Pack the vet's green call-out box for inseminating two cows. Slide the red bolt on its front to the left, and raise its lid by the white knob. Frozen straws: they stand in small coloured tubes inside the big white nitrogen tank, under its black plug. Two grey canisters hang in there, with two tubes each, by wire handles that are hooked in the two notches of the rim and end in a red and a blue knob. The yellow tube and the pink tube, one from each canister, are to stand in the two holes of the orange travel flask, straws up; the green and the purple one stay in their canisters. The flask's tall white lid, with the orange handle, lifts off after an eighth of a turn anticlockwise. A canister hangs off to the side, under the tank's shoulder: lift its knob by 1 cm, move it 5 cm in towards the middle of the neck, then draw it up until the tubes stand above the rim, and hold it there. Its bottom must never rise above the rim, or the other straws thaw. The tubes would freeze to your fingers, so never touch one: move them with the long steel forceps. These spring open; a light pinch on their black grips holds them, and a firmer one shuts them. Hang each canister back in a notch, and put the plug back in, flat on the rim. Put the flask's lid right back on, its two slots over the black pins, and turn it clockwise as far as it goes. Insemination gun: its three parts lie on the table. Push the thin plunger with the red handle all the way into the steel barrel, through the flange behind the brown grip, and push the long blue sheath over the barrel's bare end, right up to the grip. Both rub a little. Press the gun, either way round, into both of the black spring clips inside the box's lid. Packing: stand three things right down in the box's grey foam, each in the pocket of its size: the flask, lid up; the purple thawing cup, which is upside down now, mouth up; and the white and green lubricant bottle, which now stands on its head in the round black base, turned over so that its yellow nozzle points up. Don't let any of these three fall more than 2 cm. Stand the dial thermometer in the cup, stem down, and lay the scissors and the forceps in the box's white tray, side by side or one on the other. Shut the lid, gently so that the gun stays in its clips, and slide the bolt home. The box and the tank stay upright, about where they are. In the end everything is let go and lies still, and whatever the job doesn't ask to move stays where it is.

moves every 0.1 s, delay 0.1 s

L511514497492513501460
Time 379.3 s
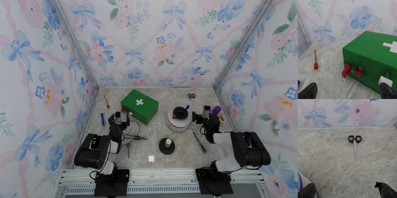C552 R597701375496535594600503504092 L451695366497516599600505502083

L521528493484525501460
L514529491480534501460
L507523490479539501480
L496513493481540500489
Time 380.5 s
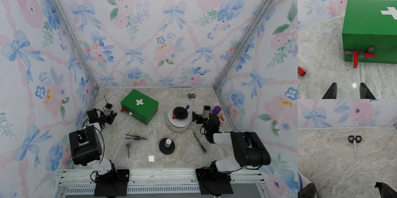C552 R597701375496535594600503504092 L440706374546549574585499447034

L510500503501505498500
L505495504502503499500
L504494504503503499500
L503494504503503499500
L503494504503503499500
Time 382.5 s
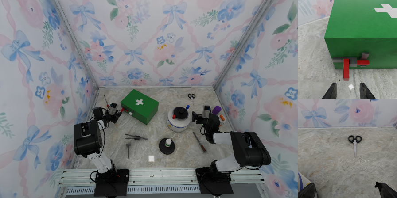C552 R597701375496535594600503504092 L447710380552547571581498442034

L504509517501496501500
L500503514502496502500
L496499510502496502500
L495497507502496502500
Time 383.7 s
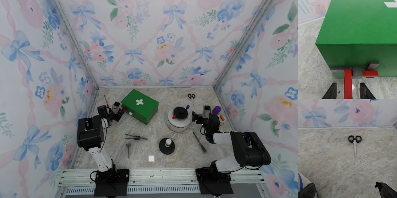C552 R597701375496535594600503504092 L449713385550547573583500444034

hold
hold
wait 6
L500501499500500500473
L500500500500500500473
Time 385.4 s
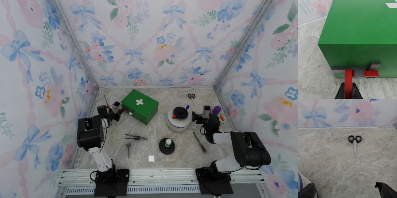C552 R597701375496535594600503504092 L448713385550547573583500444010

L488501508
L491501506
L494501505499500500500
L497501503
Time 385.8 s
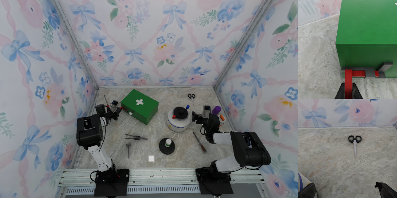C552 R597701375496535594600503504092 L445713387550547573583500444010

L497501502
L497501502
L497501502
L497501502
L498501502
L498501502
hold
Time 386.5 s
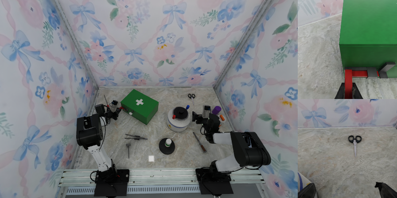C552 R597701375496535594600503504092 L444713388550547573583500444010

hold
hold
hold
L500501500500500500535
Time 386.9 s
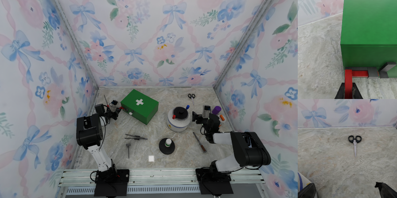C552 R597701375496535594600503504092 L444713388550547573583499444016

L500500500500500500535
L501500498500501500521
L501498496
L499493488499502500500
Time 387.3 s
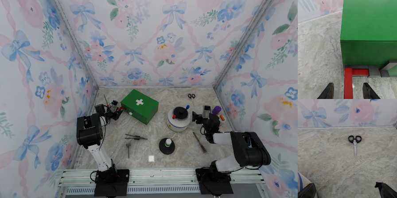C552 R597701375496535594600503504092 L444714388550549572583498444044

L496489479498503499500
L491479469497501499500
L489466462499499499500
L506459454498499500500
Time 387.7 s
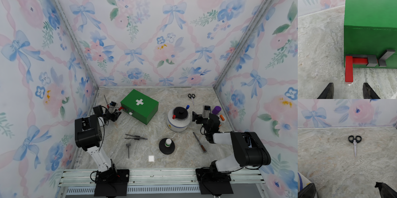C552 R597701375496535594600503504092 L440712381548552571584495446044

L523460448496499500500
L540462445495500501500
L548464445495500502500
L544467462500499502500
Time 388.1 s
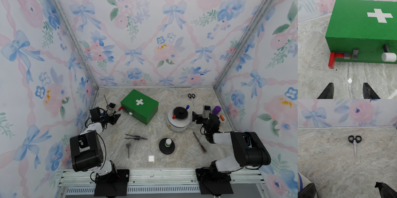C552 R597701375496535594600503504092 L449697367547553570584498445044

L535471478504498502500
L526494494502498500500
L521514502498499499500
L513519503497499499500
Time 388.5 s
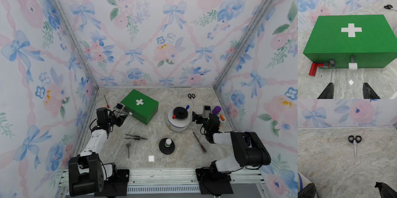C552 R597701375496535594600503504092 L461691363548552570582501443044

L507514502498499499500
L502503501
L502497501503499500500
L502497500503500500500
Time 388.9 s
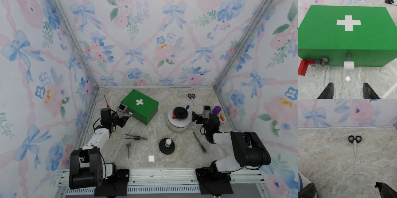C552 R597701375496535594600503504092 L462695363548555569583498444044

L502498499
L502498499
L502498499
L502498499
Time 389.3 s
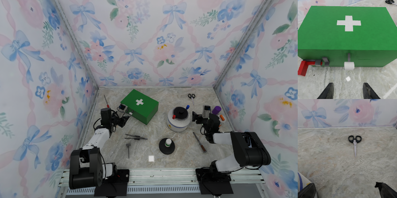C552 R597701375496535594600503504092 L462695363548555569583498444044

L501497500
L500496500
L500495501
L500496500
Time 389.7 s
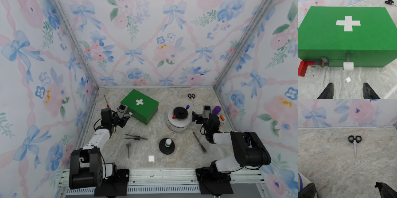C552 R597701375496535594600503504092 L463695363548554569583499444044

L500498500
hold
hold
hold
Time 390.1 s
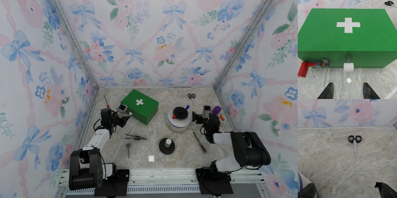C552 R597701375496535594600503504092 L463695363548553570583499444044

L501499507502499500500
L502499514505497500500
L508507521504498500500
L512518524
L513526521498499500500
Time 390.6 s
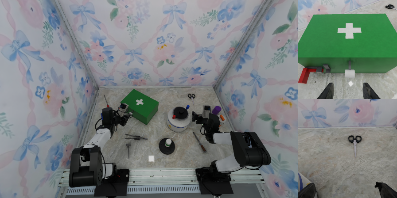C552 R597701375496535594600503504092 L465696367548551571583501444044

L512524519498499500500
L508514515
L504507513501499500500
L501500511
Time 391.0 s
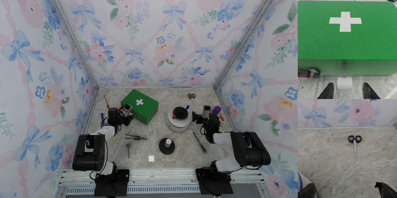C552 R597701375496535594600503504092 L469704370548554569583498444044

L499498509
L499499507
L500499507
L500499507
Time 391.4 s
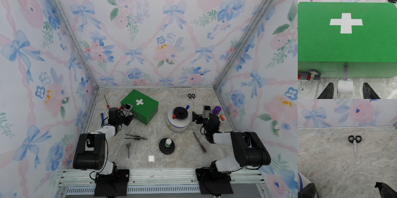C552 R597701375496535594600503504092 L469703371548553570583499444044

L500500506
L500500505
L500500503
L500499502
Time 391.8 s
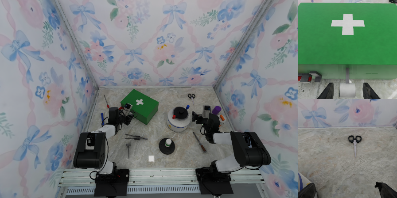C552 R597701375496535594600503504092 L469704372547553570583499444044

hold
hold
hold
hold
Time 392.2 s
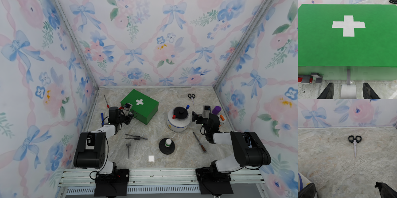C552 R597701375496535594600503504092 L469703372547553570583500444044

L500501500500500500471
L500501500500500500471
L500501499499500500483
L500502498499500500495
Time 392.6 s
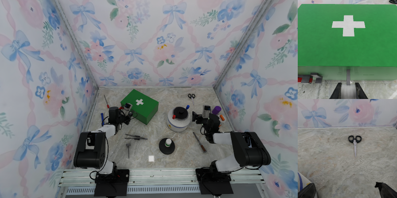C552 R597701375496535594600503504092 L469703372547553570583499444020

L500500497498500500495
L500499496496500500495
L501490497496500499505
L502481499496500499500
L505466504498499498500
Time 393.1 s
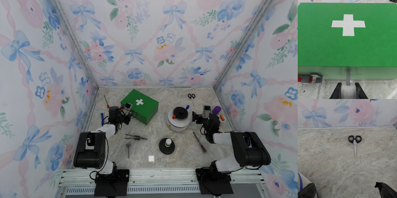C552 R597701375496535594600503504092 L469703372546557568583499444020

L508452508501499496500
L512440515504498494500
L516433522506498493500
L519432529507498493500
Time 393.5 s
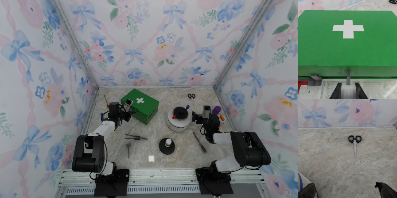C552 R597701375496535594600503504092 L472689377547556569583499444020

L521434532508498493500
L522443534507498494500
L521454534505498495500
L523461536504499496500
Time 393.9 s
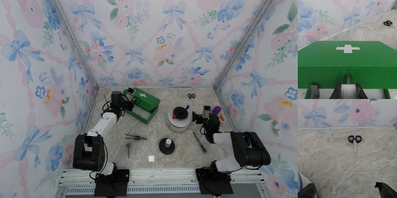C552 R597701375496535594600503504092 L479673387549548573583500444020

L524465538504499496500
L525471539504499497500
L525475540503499497500
L526481541503499497500
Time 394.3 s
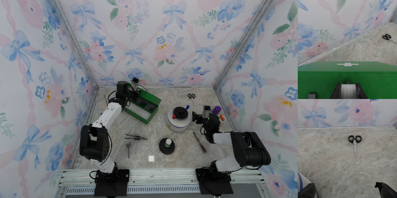C552 R597701375496535594600503504092 L488664400550543575583500444020

L527485542503499497500
L527490542503499497500
L526494541503499498500
L524499538503499498500
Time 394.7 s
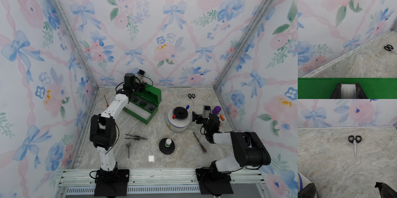C552 R597701375496535594600503504092 L498660415552539576583500444020

L522502535503499498500
L519504530
L517506527502500499500
L513506521
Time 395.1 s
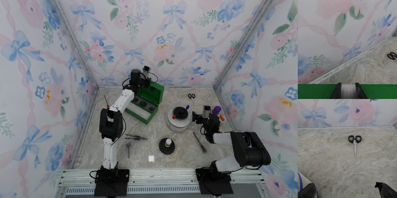C552 R597701375496535594600503504092 L505662426552536577583500444020

L510506516501500499500
L506503510
L503502506
L501501503
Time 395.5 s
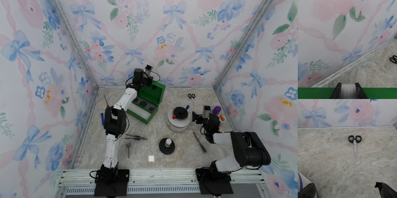C552 R597701375496535594600503504092 L508664430552535578583500444020

hold
hold
hold
R507516493488502500481 L500500501500500500523
R513531485477504500481 L500500500500500500523
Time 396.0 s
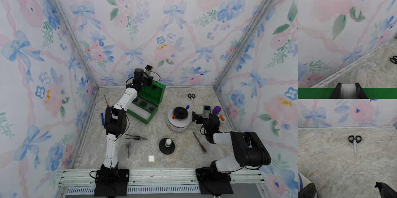C552 R597702375496537593600503503084 L508664430553535578583500444027

R529525486470508500489 L499499498500500500515
R543508490469512500500 L498500496
R555492493468515501500 L492494486
R558490490465515502500 L485489475499501500500
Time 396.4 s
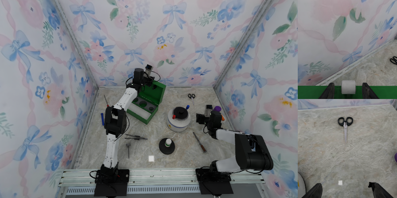C552 R608704375505559581600504491073 L508664430553535578583499444041

R560492487462515504500 L476479464
R560495486461515506500 L472462457
R557499497468513506500 L473460464503500499500
R553499505476511505500 L478465472504500499500
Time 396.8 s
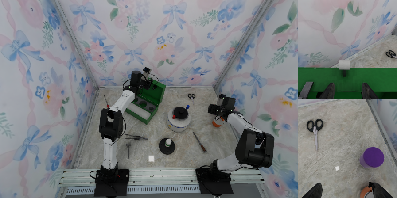C552 R630695381515578561596502473073 L502660420552537577583498444041

R537510507484507503500 L487479482
R524520508490504502500 L493495488
R509525500491501502500 L496500492
R504522498493500502500 L495499493
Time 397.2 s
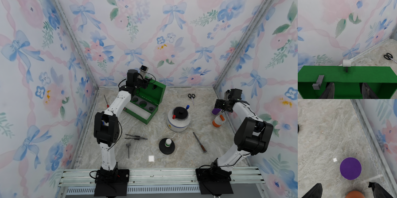C552 R639699385517585550594501466073 L500655417552534578583499445041

R504508498496500501500 L495498493
R505499500 L495498493
R505497500 L496495494
R505498500 L497491495
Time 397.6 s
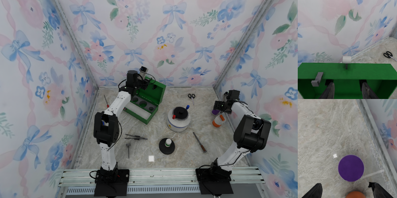C552 R639702385516586548594501466073 L499657416553536577583498444041

R504499499 L499490496
R504498499 L500494498
R504499499
R502500499 L500505501
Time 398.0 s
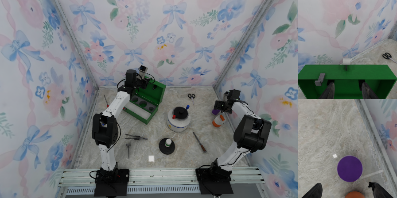C552 R640701385516586548594501466073 L499653415553534578583499444041

L500505501
L500505501
L500505501
L500505501
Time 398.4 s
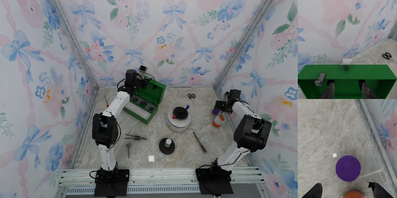C552 R641702384516587547594501466073 L499654415553534578583499444041

L500505501
L500504501
L500504501
L500504501
R500503506502495499500 L500504501
R500505512503491498500 L500504501
R502516515503487498500 L500503501
R505525517503486499500 L500502501
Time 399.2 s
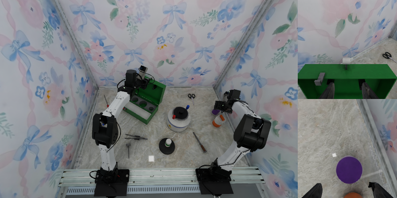C552 R640704386514587548596500472073 L499654415553534577583499444041

R507528515502489500500 L500502501
R507527512501492500500 L500502501
R503516509502495500500 L500502501
R501507508503496500500 L500502501
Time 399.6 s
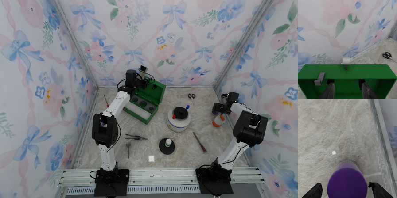C552 R642714388510588546598500480073 L499654415553534577583499444041

R500499507504497500500 L500502501
R500498506503498500500 L500502501
R500499504
R500500503
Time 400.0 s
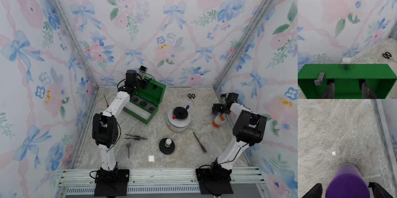C552 R642714389509587548598500482073 L499655415553535577583499444041

R500500503
R500499503
R500500502
hold
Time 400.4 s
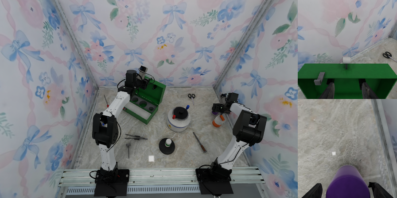C552 R642714389509587549598500482073 L499655415553535577583499444041

hold
hold
hold
hold
